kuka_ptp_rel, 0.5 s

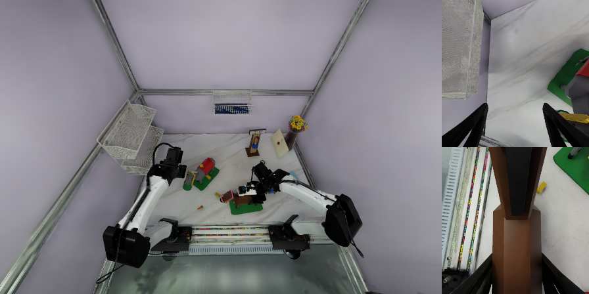R joints 35 75 48 -50 -25 -60, 164 -102 104, -7 46 -89, 99 14 -1, 62. L joints -11 65 58 -51 -23 1, 289 313 202, 56 29 -78, 0 -94 -35, 85. Camera -125 63 892, 63 -2 -77, -1 -100 1

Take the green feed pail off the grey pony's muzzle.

R: PTP_REL {A1 0.05, A2 -0.13, A3 -0.18, A4 0.24, A5 -0.09, A6 0.32}
R: GRIP(85.4)
L: GRIP(84.8)
